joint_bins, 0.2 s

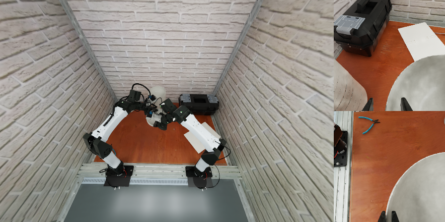R joints 47 94 111 -71 -24 -31, 220 28 324, 6 68 -73, 100 -8 1, 6. L joints -23 97 103 -47 39 32, 365 31 330, 28 -82 -51, -95 -30 -5, 29. Camera -112 -50 877, 64 0 -77, 1 -100 1

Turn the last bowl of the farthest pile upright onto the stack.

128 128 128 129 128 128 0 128 128 128 128 127 128 67
